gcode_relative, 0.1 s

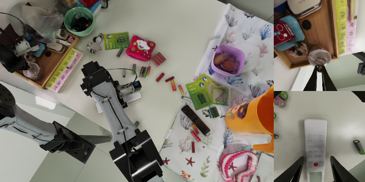R 253 133 32, 14 -19 -97, -63 -77 6, 68. L 173 531 92, 5 -6 -100, -25 -97 4, 13. Camera 155 -8 758, 22 13 -97, 49 -87 0

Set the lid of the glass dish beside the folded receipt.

T1 G91 G1 X0.5 Y-13.0 Z12.8 A0.8 B0.2 C1.5 S78.5
T2 G91 G1 X6.5 Y-8.4 Z10.2 A0.5 B-0.1 C0.1 S0.0
